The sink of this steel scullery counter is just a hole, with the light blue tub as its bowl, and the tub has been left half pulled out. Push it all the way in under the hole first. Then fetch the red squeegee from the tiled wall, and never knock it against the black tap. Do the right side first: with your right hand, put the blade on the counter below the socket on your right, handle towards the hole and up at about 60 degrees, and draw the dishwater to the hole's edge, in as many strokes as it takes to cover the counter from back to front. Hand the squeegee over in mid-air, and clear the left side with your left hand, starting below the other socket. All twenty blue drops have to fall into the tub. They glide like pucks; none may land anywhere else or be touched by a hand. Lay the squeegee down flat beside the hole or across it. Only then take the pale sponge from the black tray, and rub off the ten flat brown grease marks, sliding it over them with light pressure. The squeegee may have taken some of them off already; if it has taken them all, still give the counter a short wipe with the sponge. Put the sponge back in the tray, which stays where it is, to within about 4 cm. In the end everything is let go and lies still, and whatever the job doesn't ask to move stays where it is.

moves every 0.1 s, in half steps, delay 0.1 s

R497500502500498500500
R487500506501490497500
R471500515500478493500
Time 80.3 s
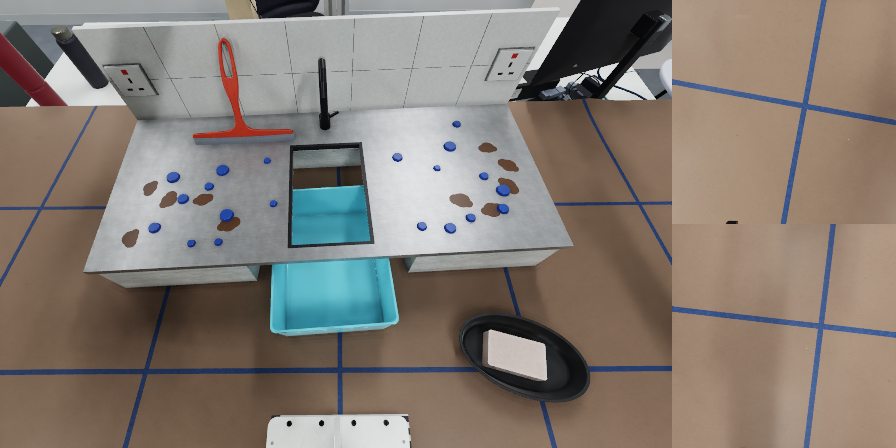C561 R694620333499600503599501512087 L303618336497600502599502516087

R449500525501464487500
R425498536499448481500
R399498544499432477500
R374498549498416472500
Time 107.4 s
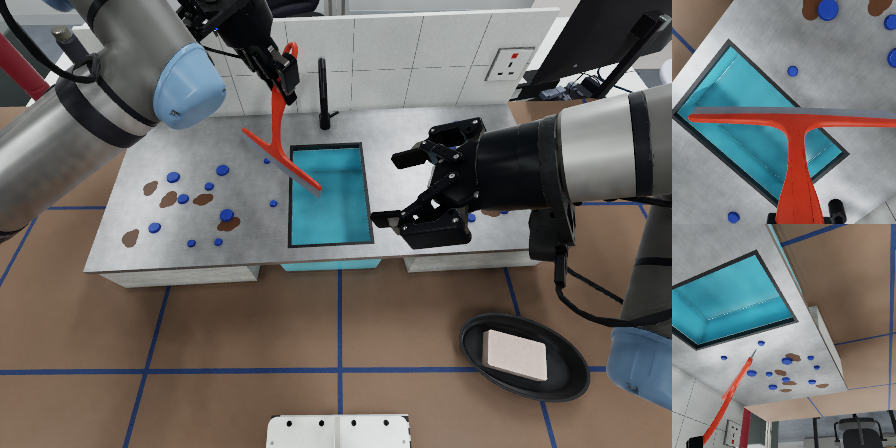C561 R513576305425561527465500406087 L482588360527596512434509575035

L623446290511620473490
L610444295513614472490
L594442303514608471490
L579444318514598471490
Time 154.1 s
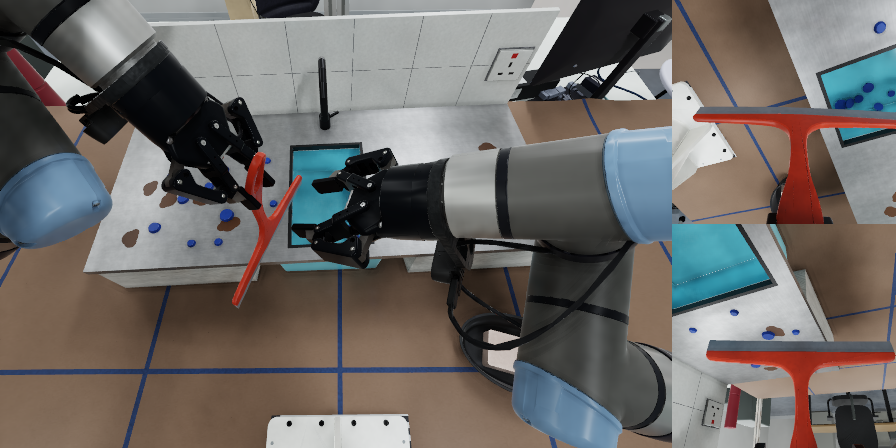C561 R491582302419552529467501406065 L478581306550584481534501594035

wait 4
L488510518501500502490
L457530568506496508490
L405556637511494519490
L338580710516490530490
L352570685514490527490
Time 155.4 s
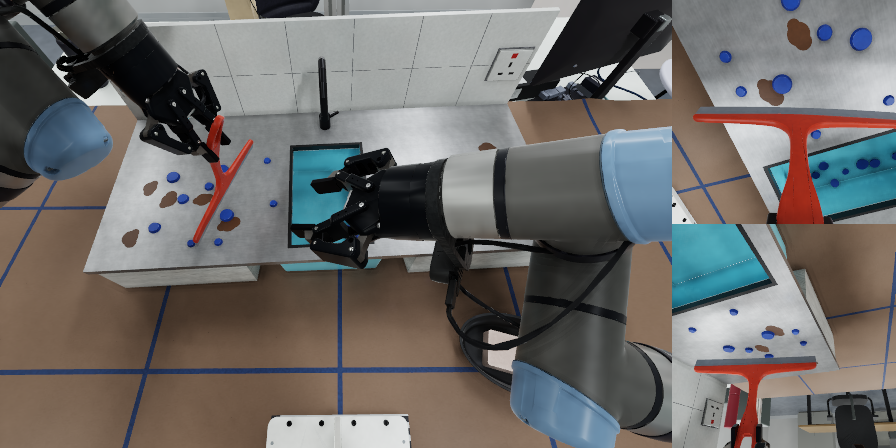C561 R491582302419551528467501405065 L453593338537592490529498596035

L272544660504490527490
L322530616502492521490
L284530623501490523490
L279524612500490522490
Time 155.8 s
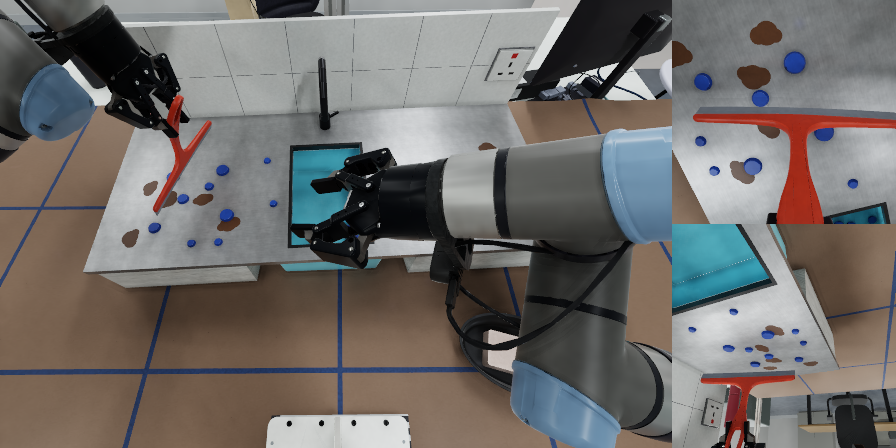C561 R491582302419551528467501405065 L429599356527596493526499597035

L299520593498492518490
L351512565499494513490
L405506538498496508490
L449502520
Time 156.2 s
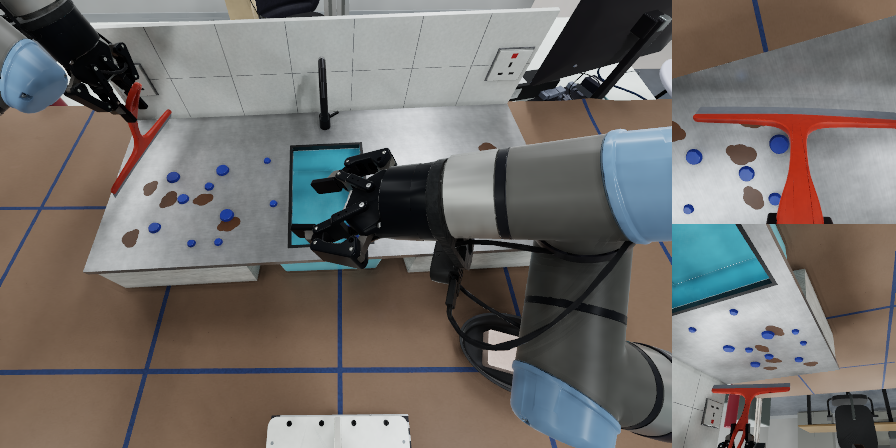C561 R491582302419551528467501405065 L407601367520598494523501597035

L475502510
L486500505
L492500503
L497500502
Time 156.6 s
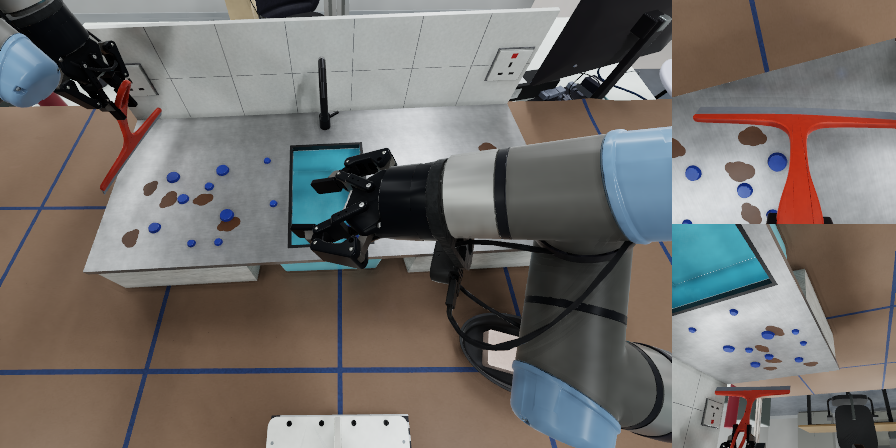C561 R491582302419551528467501405065 L402602369519598494522502598035

hold
hold
hold
hold
R506504498499500498515 L502510499
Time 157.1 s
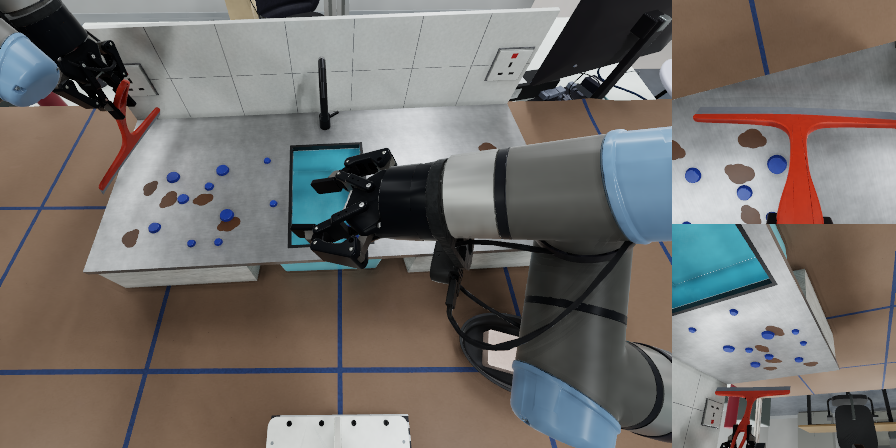C561 R491582302419551528467501405065 L401602369519598494522502598035

R512508497499500498515 L502522499
R518510495498500497515 L502534499
R522512493498500497515 L502546496499500498490
R522512493499500496505 L502548496
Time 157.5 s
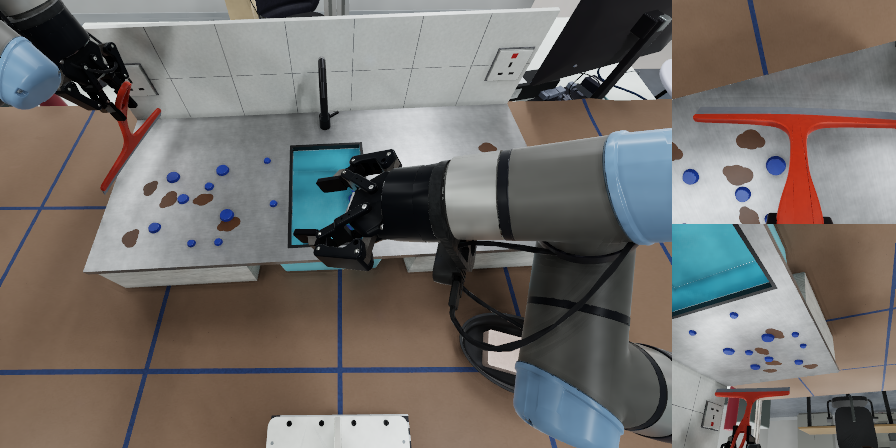C561 R492583302420552528467501405077 L401603370519598494522502598035

R526514492 L502544496
R528514491499500496500 L502538496
R529516490 L505534497
R531518489498500494500 L505532497
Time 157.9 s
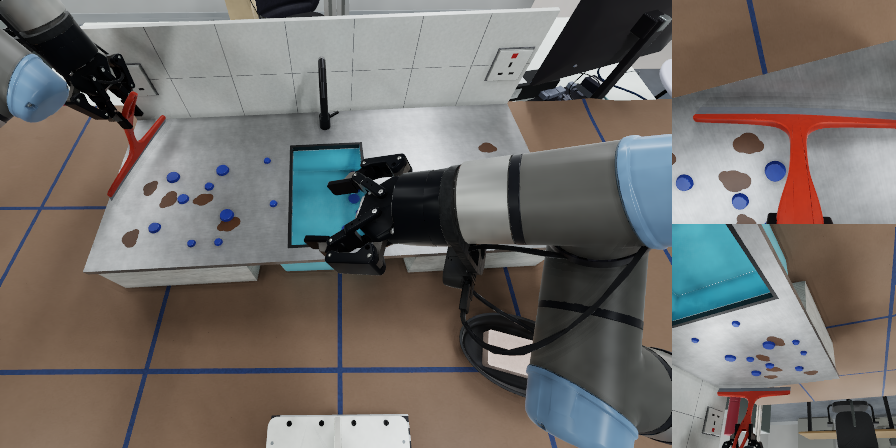C561 R495584301420554528467501405080 L402608369519598494522502598035

R534520486498500494500 L515524494
R536522485497500492500 L526518492
R538522484497500492500 L535512491
R540524485496500493500 L543508488
